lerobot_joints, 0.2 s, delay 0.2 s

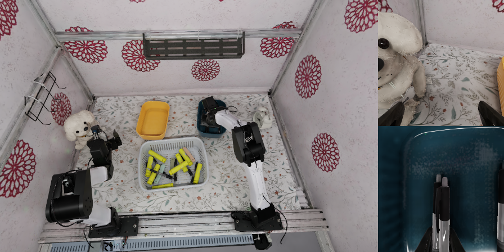R joints 20 135 104 -33 4 27, 523 -141 18, 42 6 -90, -13 -98 -12, 20. L joints 7 87 26 45 -9 -4, 395 383 130, 91 27 -30, 29 -96 1, 92. Camera -113 1 951, 55 -3 -83, -4 -100 1
{"right_j1.pos": 19.7, "right_j2.pos": 135.4, "right_j3.pos": 104.3, "right_j4.pos": -33.4, "right_j5.pos": 4.0, "right_j6.pos": 27.3, "right_grip.pos": 21, "left_j1.pos": 7.1, "left_j2.pos": 87.3, "left_j3.pos": 25.9, "left_j4.pos": 45.4, "left_j5.pos": -9.1, "left_j6.pos": -3.7, "left_grip.pos": 100}

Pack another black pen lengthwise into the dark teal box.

{"right_j1.pos": 19.5, "right_j2.pos": 128.6, "right_j3.pos": 112.0, "right_j4.pos": -48.0, "right_j5.pos": 1.8, "right_j6.pos": 21.2, "right_grip.pos": 22, "left_j1.pos": 7.1, "left_j2.pos": 87.3, "left_j3.pos": 25.9, "left_j4.pos": 45.4, "left_j5.pos": -9.1, "left_j6.pos": -3.7, "left_grip.pos": 100}
